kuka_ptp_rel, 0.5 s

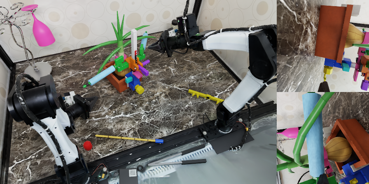R joints 12 85 54 0 -34 71, 390 -122 199, 58 70 -42, -27 -33 -91, 0. L joints 3 104 15 61 59 -70, 300 180 57, 51 -82 -24, 19 -17 97, 0. Camera -237 166 730, 59 -21 -78, -34 -94 0

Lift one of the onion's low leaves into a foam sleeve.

L: PTP_REL {A1 -1.62, A2 10.98, A3 9.84, A4 2.68, A5 -1.54, A6 -1.78}
